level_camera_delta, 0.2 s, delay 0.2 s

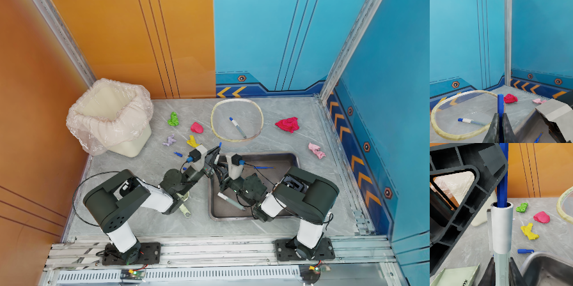R -14 771 401, -70 3 71, 68 31 66, 14. L -10 687 418, 70 -23 68, 70 0 -72, 5. Camera 912, -2 84 55, 100 2 0

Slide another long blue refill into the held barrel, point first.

R501500501500501500486 L500502501499500501525
